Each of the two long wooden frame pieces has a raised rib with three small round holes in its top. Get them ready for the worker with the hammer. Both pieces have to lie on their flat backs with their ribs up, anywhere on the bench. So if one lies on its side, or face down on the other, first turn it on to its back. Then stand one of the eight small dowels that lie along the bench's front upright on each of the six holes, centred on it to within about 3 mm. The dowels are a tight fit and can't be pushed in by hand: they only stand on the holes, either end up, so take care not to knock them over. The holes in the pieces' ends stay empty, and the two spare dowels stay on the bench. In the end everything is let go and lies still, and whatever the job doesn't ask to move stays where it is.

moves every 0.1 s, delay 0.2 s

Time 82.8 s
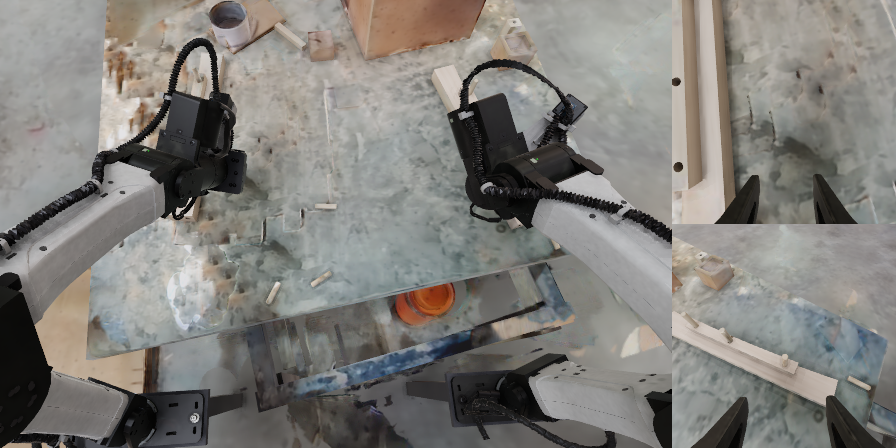C569 R579636332559559555568500427056 L460659339509585552598501482038

L516486446482505503500
L514486444481504503500
L513487444481504504500
L512486444481504504500
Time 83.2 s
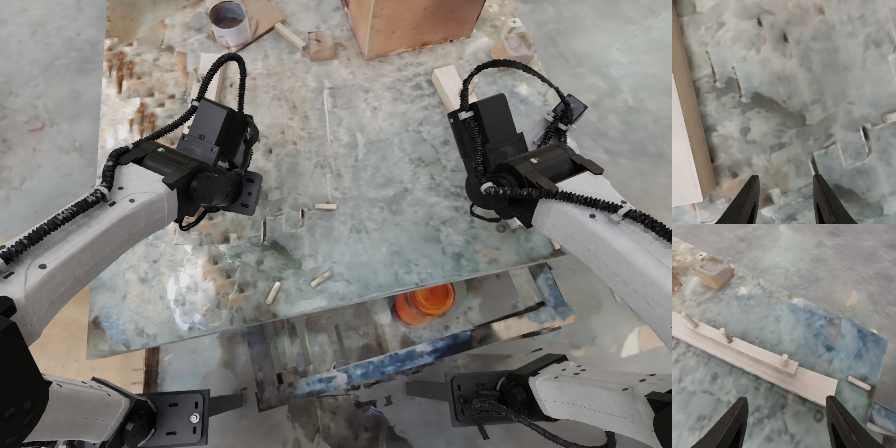C569 R579636332559559555568500427056 L467659326510593536597500474038

L511491444481504505500
L510497444481503505500
L510501444481503506500
L505500456484502505500
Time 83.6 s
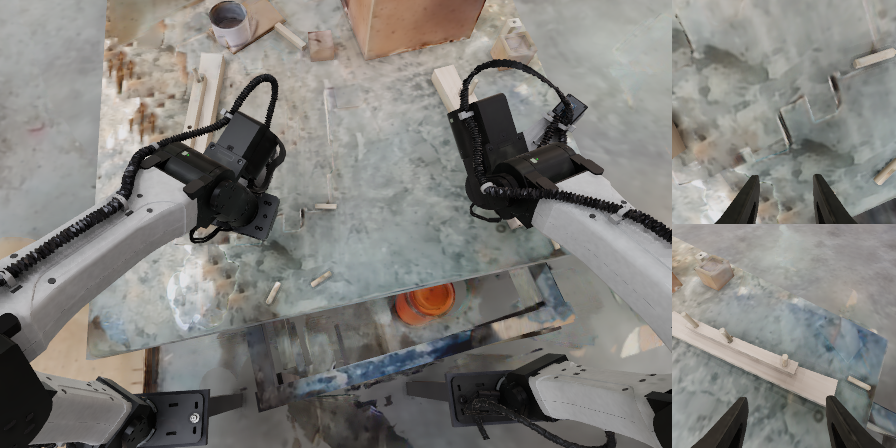C569 R579636332559559555568500427056 L473659313509598520594499467038

L503506458483502507500
L503513457481502508500
L505517454480503509500
L505519457480504509500
